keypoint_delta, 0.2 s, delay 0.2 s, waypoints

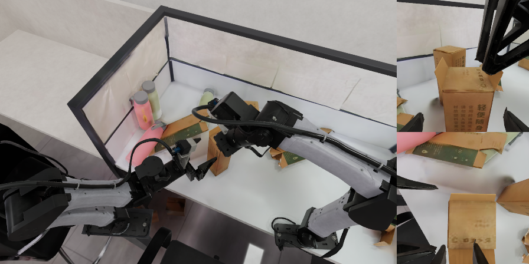R 77 603 357, -25 88 40, 81 -4 59, 24. L 24 653 353, 82 -1 57, 57 -1 -82, 79. Camera 845, 0 84 54, 100 0 0

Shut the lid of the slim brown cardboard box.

R511471491480488508488491512 L486505495501508497496507504
